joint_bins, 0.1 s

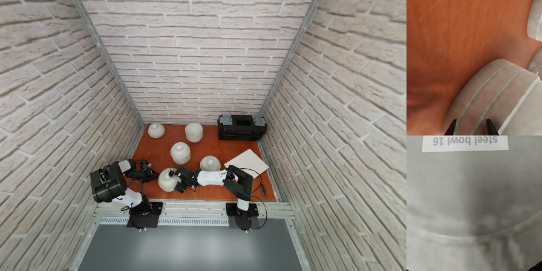R joints 69 104 60 -10 -2 -4, 156 111 46, 17 56 -81, 96 -29 0, 93. L joints 30 89 37 -57 45 7, 192 278 42, 15 -72 -67, 44 -56 70, 24. Camera -112 -50 877, 64 0 -77, 1 -100 1

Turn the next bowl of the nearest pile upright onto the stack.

129 127 129 137 129 128 255 126 127 126 123 130 127 65
